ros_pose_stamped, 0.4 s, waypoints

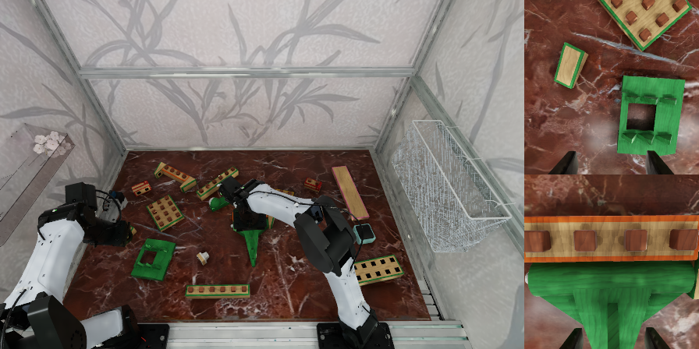R 324 -17 61, 19 -1 -98, 7 -100 2, 44. L 243 363 148, 32 -2 -95, -6 -100 0, 50. Camera -130 -57 876, 64 0 -77, 0 -100 -1
right_pose: {position: {x: 0.3237, y: -0.0165, z: 0.0609}, orientation: {x: 0.995, y: 0.036, z: 0.095, w: 0.006}}
right_gripper: {position: 0.0440}
left_pose: {position: {x: 0.2430, y: 0.3629, z: 0.1483}, orientation: {x: 0.986, y: -0.032, z: 0.163, w: 0.004}}
left_gripper: {position: 0.0495}

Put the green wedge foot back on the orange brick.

right_pose: {position: {x: 0.3035, y: -0.0764, z: 0.1109}, orientation: {x: 0.995, y: 0.037, z: 0.095, w: 0.007}}
right_gripper: {position: 0.0436}
left_pose: {position: {x: 0.3082, y: 0.4127, z: 0.0983}, orientation: {x: 0.973, y: -0.229, z: 0.018, w: -0.010}}
left_gripper: {position: 0.0494}
